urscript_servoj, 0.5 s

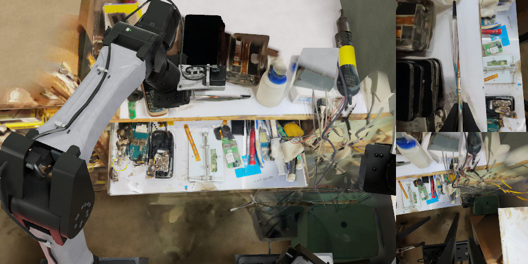R joints -38 64 85 -89 -12 -28, 181 -305 336, 41 -5 -91, -13 -99 0, 16. L joints -23 113 96 -61 24 69, 368 -13 180, 2 -43 -90, -100 6 -6, 6. Camera 58 -25 877, 31 -1 -95, -2 -100 0
servoj([-0.6685, 1.1187, 1.4804, -1.5558, -0.2033, -0.4960]) # right
rq_move(210) # right
servoj([-0.3947, 1.9739, 1.6837, -1.0560, 0.4146, 1.2048]) # left
rq_move(237) # left

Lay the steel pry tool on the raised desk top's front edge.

rq_move(211) # right
servoj([-0.3820, 1.9679, 1.6634, -1.0354, 0.4669, 1.2197]) # left
rq_move(253) # left
